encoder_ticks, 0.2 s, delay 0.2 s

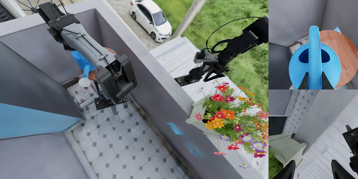R joints 103 50 74 -89 -12 51, -69 -172 269, -29 35 -89, 75 -49 -44, 65. L joints 27 70 65 -55 18 29, 287 399 212, 56 -6 -83, -11 -99 -1, 21. Camera -168 313 672, 28 -24 -93, -31 -94 15
3225,2617,2887,1034,1913,2629,65,2357,2846,2786,1423,2252,2377,21

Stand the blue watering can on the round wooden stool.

3225,2617,2887,1034,1913,2629,64,2357,2839,2766,1436,2265,2379,0
